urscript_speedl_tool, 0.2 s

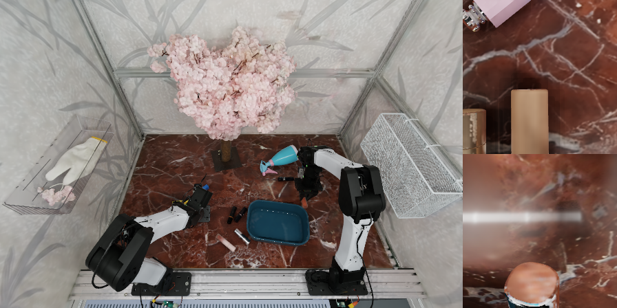R 314 840 437, -1 97 -24, 100 0 -3, 21. L -138 864 382, -1 89 45, 100 1 0, 29. Camera 889, 0 77 63, 100 0 0

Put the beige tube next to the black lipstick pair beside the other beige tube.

speedl(in_tool([0.016, 0.000, 0.065, 0.00, 0.00, 0.00]), a=5) # right
rq_move(211) # right
speedl(in_tool([0.055, 0.059, -0.103, -0.09, -0.35, 0.27]), a=5) # left
rq_move(177) # left
